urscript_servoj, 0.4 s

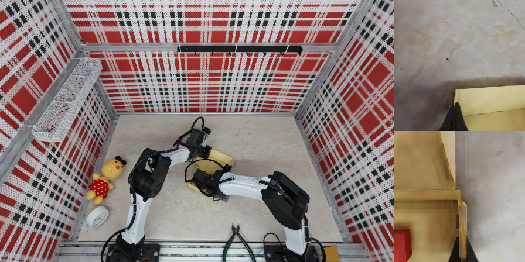R joints 56 115 73 -48 25 82, 254 -51 24, 35 -23 -91, -46 -89 5, 5. L joints -30 126 84 -7 10 -5, 469 11 34, 47 -46 -75, -51 -84 19, 2. Camera -96 57 911, 62 1 -78, 1 -100 0
servoj([0.9770, 2.0018, 1.2711, -0.8345, 0.4333, 1.4329]) # right
rq_move(242) # right
servoj([-0.5172, 2.2037, 1.4659, -0.1228, 0.1693, -0.0956]) # left
rq_move(250) # left

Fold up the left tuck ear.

servoj([0.9775, 1.9934, 1.2673, -0.8271, 0.4339, 1.4424]) # right
rq_move(255) # right
servoj([-0.6034, 2.1172, 1.3760, -0.0321, -0.1087, -0.0920]) # left
rq_move(255) # left
